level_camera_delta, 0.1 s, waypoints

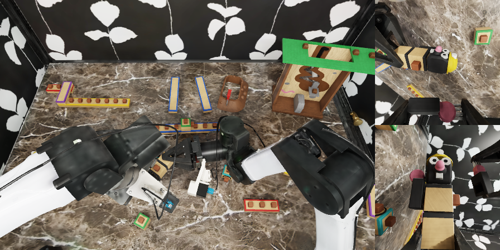R -56 595 266, -99 6 -15, -5 -100 -8, 31. L -122 523 197, 0 94 34, -55 28 -78, 64. Camera 712, -1 85 53, 100 1 0

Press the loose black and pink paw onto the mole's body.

R497497496501499501469 L514506502502504496459
